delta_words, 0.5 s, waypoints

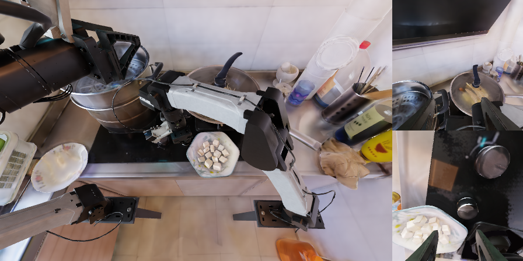R -58 478 276, 8 100 5, -33 -2 94, 52. L -138 128 281, 50 12 86, 86 1 -50, 64. Camera 569, -1 85 53, 100 1 0

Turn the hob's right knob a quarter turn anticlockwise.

R left 1 up 20 near 2 tipaway 1 cw 1 tipleft 2 close 1 L right 0 tipaway 0 open 1
